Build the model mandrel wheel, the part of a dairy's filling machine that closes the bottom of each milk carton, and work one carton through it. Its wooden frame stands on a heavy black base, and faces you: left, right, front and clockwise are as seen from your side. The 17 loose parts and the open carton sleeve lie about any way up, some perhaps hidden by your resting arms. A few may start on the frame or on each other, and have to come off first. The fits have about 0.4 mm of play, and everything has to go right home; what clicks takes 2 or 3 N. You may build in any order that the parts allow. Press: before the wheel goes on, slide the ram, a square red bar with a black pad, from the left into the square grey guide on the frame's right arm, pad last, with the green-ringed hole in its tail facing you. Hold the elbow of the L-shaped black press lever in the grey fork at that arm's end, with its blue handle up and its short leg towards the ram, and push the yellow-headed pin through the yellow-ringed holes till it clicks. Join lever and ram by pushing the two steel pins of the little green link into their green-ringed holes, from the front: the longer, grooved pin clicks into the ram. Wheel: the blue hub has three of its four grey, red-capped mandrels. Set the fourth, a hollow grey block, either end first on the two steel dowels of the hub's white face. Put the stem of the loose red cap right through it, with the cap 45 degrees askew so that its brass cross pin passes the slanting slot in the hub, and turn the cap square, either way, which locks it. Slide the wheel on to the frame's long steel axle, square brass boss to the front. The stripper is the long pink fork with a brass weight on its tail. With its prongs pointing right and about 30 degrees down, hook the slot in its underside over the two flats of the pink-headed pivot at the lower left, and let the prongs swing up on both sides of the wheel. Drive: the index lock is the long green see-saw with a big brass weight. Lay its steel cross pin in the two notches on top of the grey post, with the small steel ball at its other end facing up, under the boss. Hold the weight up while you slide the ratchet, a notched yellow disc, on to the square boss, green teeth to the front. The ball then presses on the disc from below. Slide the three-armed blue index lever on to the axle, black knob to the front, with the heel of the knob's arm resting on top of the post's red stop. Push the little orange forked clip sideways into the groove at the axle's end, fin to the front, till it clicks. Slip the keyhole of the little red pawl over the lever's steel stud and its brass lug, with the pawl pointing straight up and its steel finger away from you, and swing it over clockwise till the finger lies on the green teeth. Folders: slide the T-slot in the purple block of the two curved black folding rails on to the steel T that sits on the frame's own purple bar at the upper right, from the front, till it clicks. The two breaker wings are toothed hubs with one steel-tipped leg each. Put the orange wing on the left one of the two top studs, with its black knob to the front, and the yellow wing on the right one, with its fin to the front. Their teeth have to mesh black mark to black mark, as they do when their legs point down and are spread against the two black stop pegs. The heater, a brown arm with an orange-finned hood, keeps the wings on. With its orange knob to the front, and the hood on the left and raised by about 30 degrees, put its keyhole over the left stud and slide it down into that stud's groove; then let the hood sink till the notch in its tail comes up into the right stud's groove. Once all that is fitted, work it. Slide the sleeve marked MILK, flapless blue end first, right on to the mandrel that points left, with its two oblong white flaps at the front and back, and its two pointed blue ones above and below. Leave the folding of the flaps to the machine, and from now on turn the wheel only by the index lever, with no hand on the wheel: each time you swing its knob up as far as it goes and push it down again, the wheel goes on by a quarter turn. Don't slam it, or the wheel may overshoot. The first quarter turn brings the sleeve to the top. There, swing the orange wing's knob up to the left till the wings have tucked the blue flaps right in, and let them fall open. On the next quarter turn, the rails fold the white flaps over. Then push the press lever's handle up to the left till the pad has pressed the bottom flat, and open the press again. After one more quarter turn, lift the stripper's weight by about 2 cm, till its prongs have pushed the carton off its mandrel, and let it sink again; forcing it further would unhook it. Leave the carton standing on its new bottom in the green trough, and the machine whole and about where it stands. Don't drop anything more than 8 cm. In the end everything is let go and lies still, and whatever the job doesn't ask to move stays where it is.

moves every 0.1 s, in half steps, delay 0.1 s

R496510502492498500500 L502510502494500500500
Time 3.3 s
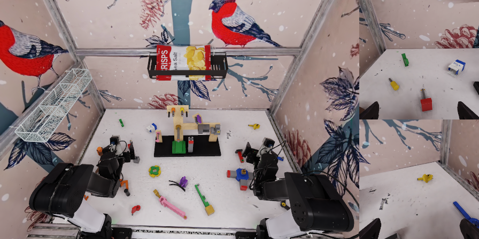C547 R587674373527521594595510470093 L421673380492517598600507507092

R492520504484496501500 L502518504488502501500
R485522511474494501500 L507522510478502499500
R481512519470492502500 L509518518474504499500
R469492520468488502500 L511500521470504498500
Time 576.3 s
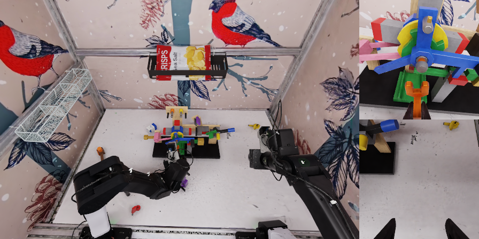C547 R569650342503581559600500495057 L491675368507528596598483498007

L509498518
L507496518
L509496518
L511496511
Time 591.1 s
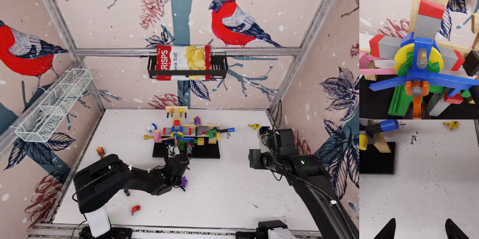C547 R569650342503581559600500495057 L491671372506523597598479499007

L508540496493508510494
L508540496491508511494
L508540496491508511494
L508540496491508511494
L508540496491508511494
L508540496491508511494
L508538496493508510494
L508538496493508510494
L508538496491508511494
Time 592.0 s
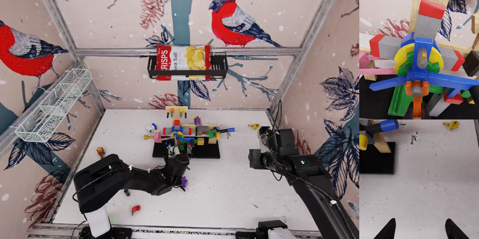C547 R569650342503581559600500495058 L492671372506523597598479499007

L508538496491508511494
L508538496491508511494
L508538496491508511494
L508538496491508511494
L506538496491508511494
L506538496491508511494
L506538496491508511494
L504538496491508511494
L504538496491508511494
L506538496491508511494
L504538496491508511494
L504538496491508513494
L506538496491508511494
L506536496491508511494
L504538496491508513494
L504538496491508513494
L504538496491508511494
L506538496491508511494
L506538496491508513494
L504538496491508513494
L504538496491508513494
L504538496491508513494
L504538496491508513494
L504538496491506511494
L506536496491506511494
L504536496491508511494
L504536496491508513494
L504536496491508513494
L504536496491508511494
L506536496491508511494
L504536496491508511494
L504536496491508511494
L504536496491508513494
L504536496491508513494
L504536496491508511494
L504536496491508511494
L504536496491508511494
L504536496491508511494
L504536496491508513494
L504536496491508511494
L504536496491508511494
L504536496491508513494
L504536496491508513494
L506536496491508511494
L504536496491508511494
L504536496491508513494
L504536496491508513494
L504536496491508513494
L504536496491508511494
L504536496491508511494
L504536496491508513494
L504536496491508513494
L504536496491508513494
L504536496491508511494
L504530496493506510494
L504524498494504508494
L502518498496504506494
L502512500498502504494
L502506500498502502494
L500502500500500500494
L502498502502500498494
L502492502502500496494
L500486504504498494494
L500484504504498494494
L500478506506498492494
L500472506507496490494
L500470506507496490494
L498464508509496487494
L499458510511494485494
L499458510511494485494
L499452510511494485494
L497446510513494483494
L497444510513494483494
L497442510513494483494
L497442510513494483494
L497442510513494483494
L497442510513494483494
L497442510513494483494
L497442510513494483494
L497442510513494483494
L497442510513494483494
L497442510513494483494
L497448510511494485494
L496454508509494487494
L496460508509496487494
L498466506507496490494
L498472504508496492494
L498478504506498494494
L498482504504498494494
L498488502504498496494
L500492502502498498494
L498486502504498496494
L498480504506496494494
L498478504506496492494
L496474504507496490494
L496468506509494487494
L496464506509494487494
L496458506511494485494
L494452508513492483494
L494450508513492483494
L495444510515492481494
L495438510517490479494
L495434510517490477494
L493430512519490475494
L493424512521488473494
L493422512521488473494
L493416512521488473494
L491412513521488473494
L491410513522488471494
L491406513522488471494
L491406513522488471494
L491406513522488471494
L491406513522488471494
L491408513522488471494
L491408513521488473494
L491410513521488473494
L493410512521488473494
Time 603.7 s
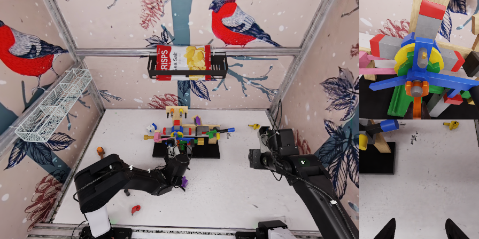C547 R569650342503581559600500495058 L492671372506523597598478499007

L493410512522488471494
L493410512522488471494
L493418512521490473494
L493426510519490477494
L495434510517492479494
L494442508515492481494
L494450508513492483494
L496458506511494485494
L496464506509494487494
L498472504507496490494
L498480504506496494494
L498488502504498496494
L498492502
L498482502506496494494
L496474504507496490494
L496468506509494487494
L494460506511494485494
L494460506511494485494
L494452506513492483494
L492444508515490479494
L492444508515490479494
L492436508517490477494
L491428511519488475494
L491428511519488475494
L491420511520488471494
L489412513522486469494
L489412513522486469494
L489406513524484467494
L487398515528484462494
L487396515528484462494
L487390515528482460494
L485382517530482458494
L485378517532482458494
L483372517532480456494
L483368517532480456494
L483366517532480456494
L483366517532482456494
L483366517532482456494
L483366517532482456494
